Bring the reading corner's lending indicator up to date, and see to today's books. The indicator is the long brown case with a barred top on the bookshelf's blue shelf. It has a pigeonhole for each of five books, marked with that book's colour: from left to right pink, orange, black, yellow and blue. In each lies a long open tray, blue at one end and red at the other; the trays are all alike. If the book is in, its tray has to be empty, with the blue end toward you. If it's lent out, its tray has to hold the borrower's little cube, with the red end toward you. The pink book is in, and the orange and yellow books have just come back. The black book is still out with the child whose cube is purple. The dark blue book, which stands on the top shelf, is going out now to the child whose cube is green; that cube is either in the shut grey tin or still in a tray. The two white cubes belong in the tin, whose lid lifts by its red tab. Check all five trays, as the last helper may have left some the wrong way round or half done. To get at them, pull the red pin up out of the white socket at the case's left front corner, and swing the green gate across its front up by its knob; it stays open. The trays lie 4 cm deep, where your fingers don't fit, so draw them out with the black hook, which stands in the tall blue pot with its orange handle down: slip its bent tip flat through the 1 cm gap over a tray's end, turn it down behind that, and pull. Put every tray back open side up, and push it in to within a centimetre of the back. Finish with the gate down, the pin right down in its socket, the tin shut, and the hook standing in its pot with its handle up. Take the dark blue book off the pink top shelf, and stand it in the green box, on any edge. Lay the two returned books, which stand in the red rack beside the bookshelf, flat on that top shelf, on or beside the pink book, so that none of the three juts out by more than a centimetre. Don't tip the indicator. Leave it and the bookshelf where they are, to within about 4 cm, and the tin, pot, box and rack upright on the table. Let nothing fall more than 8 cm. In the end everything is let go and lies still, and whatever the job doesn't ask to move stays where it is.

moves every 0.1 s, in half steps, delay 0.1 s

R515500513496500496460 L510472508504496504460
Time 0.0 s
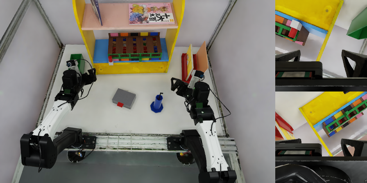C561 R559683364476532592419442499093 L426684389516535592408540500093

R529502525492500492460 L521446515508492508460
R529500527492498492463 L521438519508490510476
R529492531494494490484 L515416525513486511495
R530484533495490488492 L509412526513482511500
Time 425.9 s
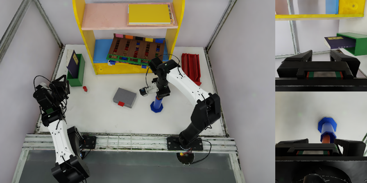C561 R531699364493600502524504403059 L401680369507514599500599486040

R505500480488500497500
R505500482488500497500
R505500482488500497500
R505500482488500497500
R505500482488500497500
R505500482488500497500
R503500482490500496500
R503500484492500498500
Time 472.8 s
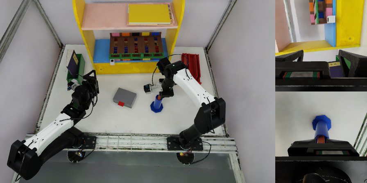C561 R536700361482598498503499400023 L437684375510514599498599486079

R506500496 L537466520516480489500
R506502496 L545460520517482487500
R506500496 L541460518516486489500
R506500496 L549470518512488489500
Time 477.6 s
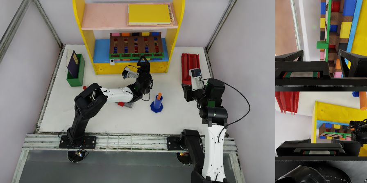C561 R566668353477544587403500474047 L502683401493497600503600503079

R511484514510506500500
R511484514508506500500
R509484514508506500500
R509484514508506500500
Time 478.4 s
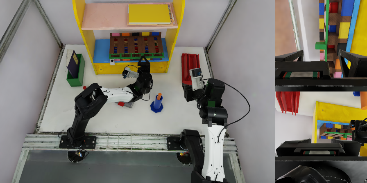C561 R566668353478543587403500475047 L503683401494498600502600502079

R509484514508506498500
R509484514508504498500
R515478513512514503500
R521472513516522509500
R519474513516520509500
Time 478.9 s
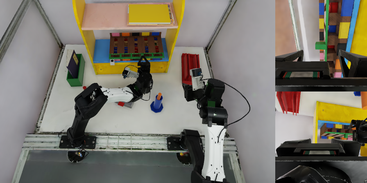C561 R566668353478543587403500476047 L503683401494498600502600502079

R517476513514516505500
R513480515510510504500
R511482516510508502500
R509482516510506500500
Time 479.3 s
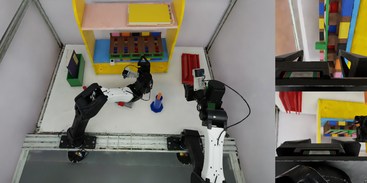C561 R567667353482540590402496482047 L503683401494498600502600502079

R507482516510506500500
R509482514510506500500
R509484514510506500500
R509484514510506500500
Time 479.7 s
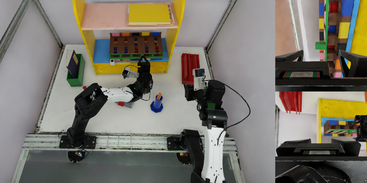C561 R568667353483540590402496483047 L503684401494498600502600502079

R509484514510506500500
R509482514510506500500
R509482514510504498500
R509482514510504498500
R509482514510504498500
R505482514510504500500
R505482514510504500500 L499498530
R507484512508504500500 L499498558
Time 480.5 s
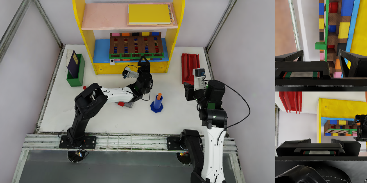C561 R568666353483539590402496483047 L503683401494498600502600502079

R506488510506504500500 L494502580
R506490510506504500500 L490512589
R504490510506504500500 L495536556
R506490510506504500500 L503556524
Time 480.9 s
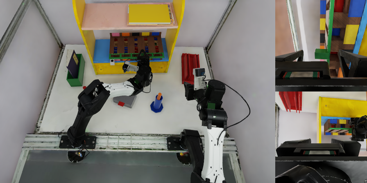C561 R568666354483538591402496483047 L502684413492497600503600503079

R506490510506504500500 L506566496
R506490508506504500500 L501564486
R504490508504504500500 L499564480
R504490508504504500500 L499570478
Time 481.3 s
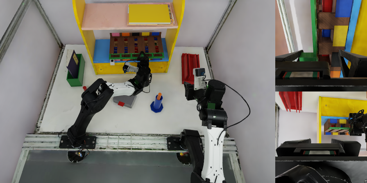C561 R568666354483538591402496483047 L502690415493497600503600503079

R506490508504504500500 L499582484
R506490508504504500500 L496594492494498506500
R506490508504504500500 L494600502492498510500
R504490508504504498500 L492600508491500512500
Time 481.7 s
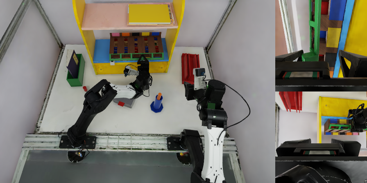C561 R568666354483538591401496483047 L503694413493494600508600506080

R504490508504504500500 L491586514492500510500
R506490508504504500500 L489568519494500508500
R506490508506504500500 L490554510494498506500
R506490508504504500500 L490548506492498508500
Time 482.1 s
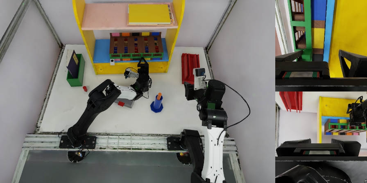C561 R568666354483538591401497483047 L504703415494494600507600506080

R504490508 L490518498490498510500
R504490508 L490488490489498513500
R504490508 L491480468489498513500
R506490508504504500500 L490474450490498510500
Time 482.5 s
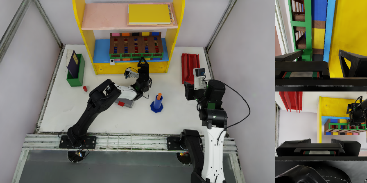C561 R568666354483538591401497483047 L504703416494494600507600506080

R506490508506504500500 L489470442494498504500
R506490508504504500500 L494466446
R504490508 L490468456
R504490508 L482472463502494496500
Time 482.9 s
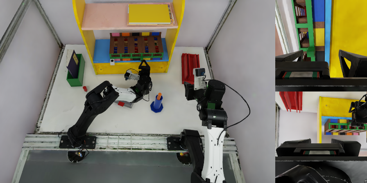C561 R568666354483538591401497483047 L505701408497499600501600501080

R504490508 L480478467502494496500
R506490508504504500500 L479478469502494496500
R506490508506504500500 L481470473504494494500
R506490508506504500500 L485466471504494492500
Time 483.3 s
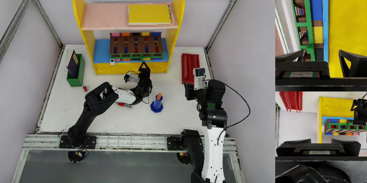C561 R568666354483538591401497483047 L504702405496500600499600500080

R504490508 L485464471504496492500
R504490508 L483466473504496492500
R504490508 L481468479504494492500
R506490508504504500500 L481470485504494492500
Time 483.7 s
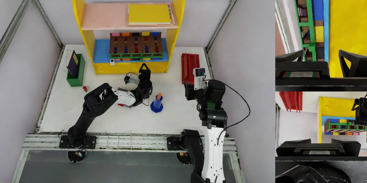C561 R568666354483538591401497483047 L505701402496500600498600500080

R506490508504504500500 L483472489504494492500
R506490508504504500500 L483472489504496492500
R504490508 L483472489504496492500
R504490508 L483472489504496492500
R504490508 L483472489504496492500
R506490508 L483472489504496492500
R504490508 L483472489504496492500
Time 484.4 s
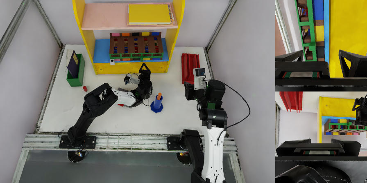C561 R568666354483538591401496484047 L504701402495500600498600500080

R504490508 L488474491504496492500
R504490508 L494482494504498492500
R504490508 L498496498
R504490508 L498504500
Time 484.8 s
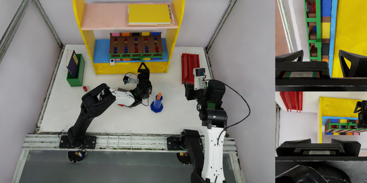C561 R568666354484538591401496484047 L503697400494498600502600502080

R504490508 L498506500
R504490508 L498506500
R504490508 L498506500
R504492508 L498506500
R502492506 L498506500
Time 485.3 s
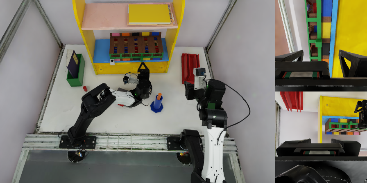C561 R568665354484538591401497484047 L503697400494497600502600503080

R502494504 L498506500
R500496502 L498506500
hold
hold
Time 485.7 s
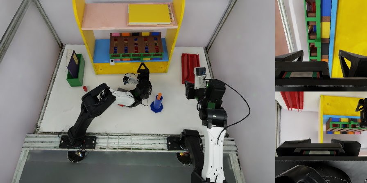C561 R569665354485537592401497485047 L503698400494498600502600502080

hold
hold
L480508493497502512495
L459514486493506522495
L439518479491510532490
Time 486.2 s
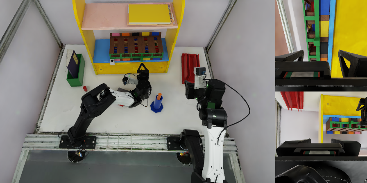C561 R568665355485537592401497485047 L501699399494499600500600501077

L431512479490512539490
L445506489493512532490
L445510489492514534490
L445518485490516541490
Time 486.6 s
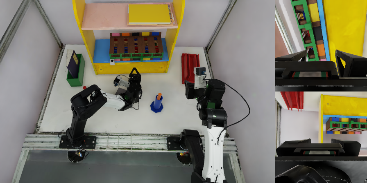C561 R568665355485537592401497485047 L489701395497503600485599496062

L451520486492514536490
L447518486490514541490
L443522485488516543490
L449524484490514541494
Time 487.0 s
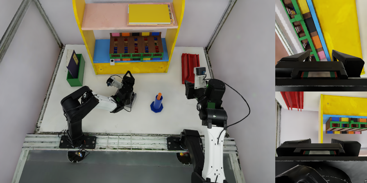C561 R568665355485537592401497485047 L479702392501508600469595493047

L443524485488514543500
L443530483486516545500
L449530484488514541500
L445530483488514543500
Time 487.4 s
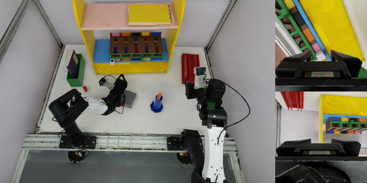C561 R568665355485537592401497485047 L468703389504513599453588490044

L443534481486516547500
L447534480486516543500
L443530481486516543500
L441534479484518547500
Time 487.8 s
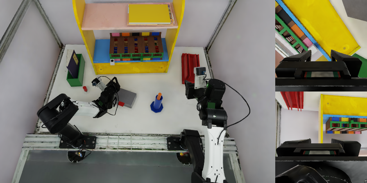C561 R568665355485537592401497485047 L458705386506519598439578489044

L447536480484516543500
L445536479484516545500
L443540477482518549500
L447538478484516543500
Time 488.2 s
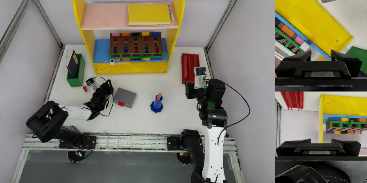C561 R568665355485537592401497485047 L448707383507525597426566488044

L443538477484518545500
L441542475482520547500
L447540476482518543500
L447540474482520545500
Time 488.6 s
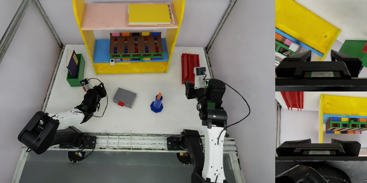C561 R568665355485537592401497485047 L437709380505531595415551488044

L445540473480522547500
L449540474480520543500
L447540472480520543500
L447544470478522545500
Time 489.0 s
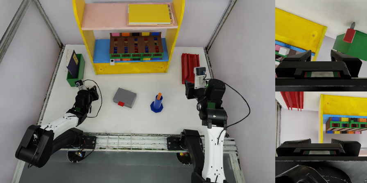C561 R568665355485537592401497485047 L427711377502536593407534489044

L457542472480520539500
L463540478482522535500
L469540485481522533500
L465538488483518529500
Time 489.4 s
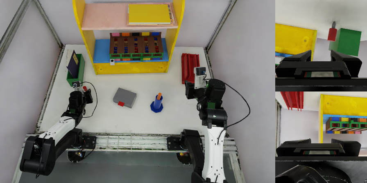C561 R568665355485537592401497485047 L419714374500543590402517491044

L482530491487518523500
L494528500491516516500
L498528508491514512500
L499522514494512510500
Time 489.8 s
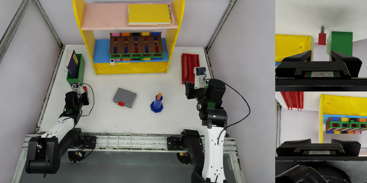C561 R568665355485537592401497485047 L415718374499547588400507495044

L497512518498508508500
L499498524504508506500
L501494528508506504500
L501494528508506502500
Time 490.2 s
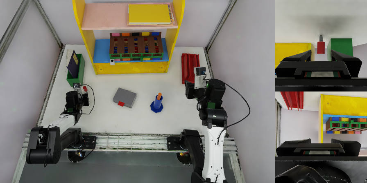C561 R568665355485537592401497485047 L414723375499552585400503497044

L501490526508506502500
L501484522508504502500
L503484518508504502500
L503486516506504502500
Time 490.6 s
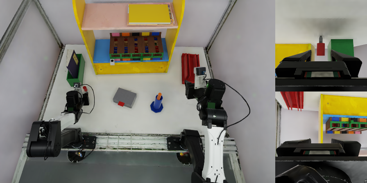C561 R568665355485537592401497485047 L414724376500552586400503498044

L503488514504504502500
L503490514
L503490514
L503490512
L503490512
L503490514
L503490514
L503490512
L503490512
L503490514
L503490514
L503490514
L503490514
L503490512
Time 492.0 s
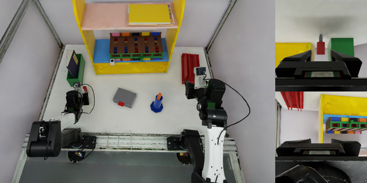C561 R568665355485537592401497485047 L414723376500551586400503498044

L503488514
L503488512
L500490510
L500490508
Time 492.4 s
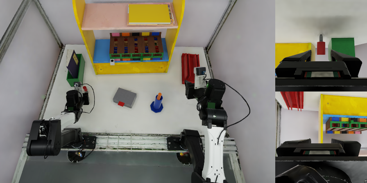C561 R568665355485537592401497485047 L414723377500551586400502499044

L500490508
L500490508
L500490508
L500490508
L500490508
L500490508
L500490508
L500490508
L500492506
L500496504
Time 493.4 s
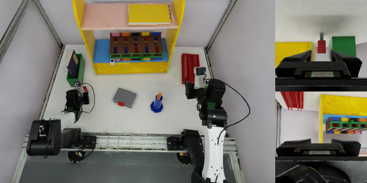C561 R568665355485537592401497485047 L415722378501550587400502499044

L498500500
hold
hold
hold
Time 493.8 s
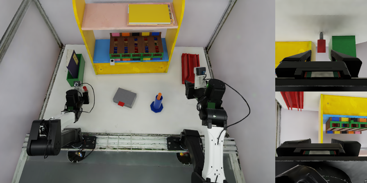C561 R568665355485537592401497485047 L415722378501550587400502499044

hold
L500504508
L501508514
L499514522
L499510528
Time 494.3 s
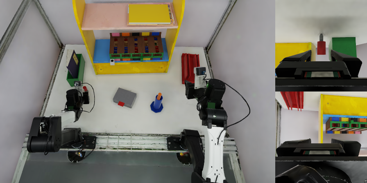C561 R568665355485537592401497485047 L414724379501551586400503499044

L499502524
L499496524508500500500
L499496522508500500500
L499500522
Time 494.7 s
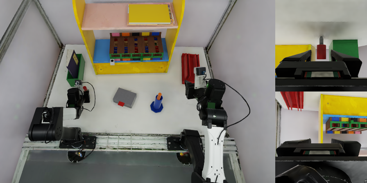C561 R568665355485537592401497485047 L414726382501551586400503499044

L499500518
L499498516
L501502516
L501506516
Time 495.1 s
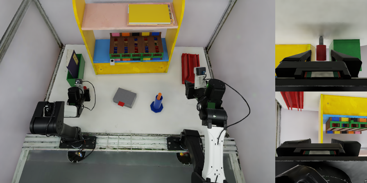C561 R568665355485537592401497485047 L414726385501550587400503500044

L501506512
L500500506
hold
hold
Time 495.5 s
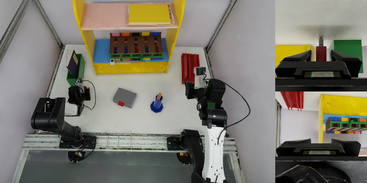C561 R568665355485537592401497485047 L414727386501550587400503500044

L500500500500500500494
L500502500500500500494
L500502498500500500488
L500502498500500500488
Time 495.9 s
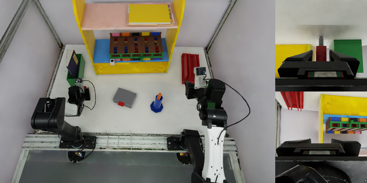C561 R568665355485537592401497485047 L414727386501549587400503500038

L500504498498500500488
L502504498498500500488
L502504498498500500488
L500504498498500500488
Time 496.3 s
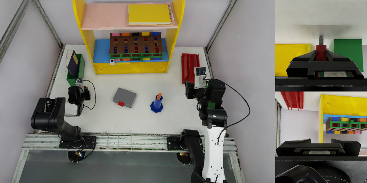C561 R568665355485537592401497485047 L414727387501549587400503500022

L500504498498500500494
L500504498498500500494
L500488498498500500494
L502474498498500500504
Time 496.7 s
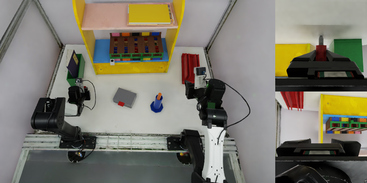C561 R568665355485537592401497485047 L414727387501549587400503500021

L502446498
L502430496
L518418497494500498500
L532418499488500499500
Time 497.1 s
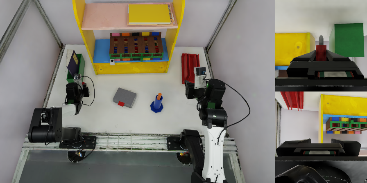C561 R568665355485537592401497485047 L414714388501544590400503500021

L560430507482500499500
L577442516480498499500
L585452520480494499500
L579456524482490499500
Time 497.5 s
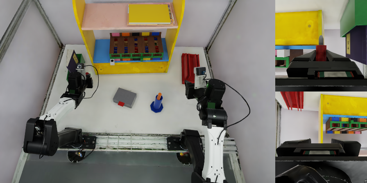C561 R568665355485537592401497485047 L427696394508542590400503507021

L571456527484488501500
L567452529486486501500
L563450529488486503500
L563450527490488502500
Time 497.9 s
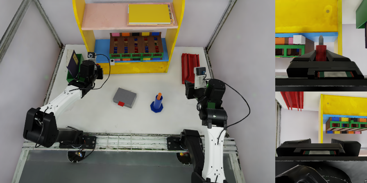C561 R568665355485537592401497485047 L443684401509545589400504509021

L559454525490488502500
L557456523490488502500
L549466528490490504500
L539480528490490504500
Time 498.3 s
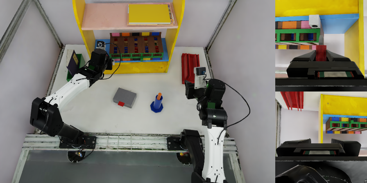C561 R568665355485537592401497485047 L456672408510545589400505509021

L519498517490490504500
L503524516490490504500
L495538514492492504500
L493540520494492504500
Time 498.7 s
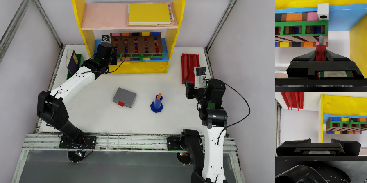C561 R568665355485537592401497485047 L461669412509547588400504508021

L497532520496494502500
L495524516500494500500
L493518512502494500500
L494520510502494500500
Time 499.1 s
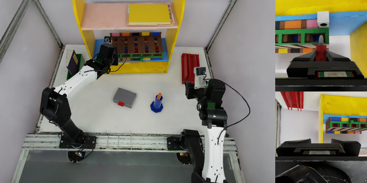C561 R568665355485537592401497485047 L462675415507550586400503507021

L494528506
L492540504498494502500
L490542502496494502500
L490536502496494502500
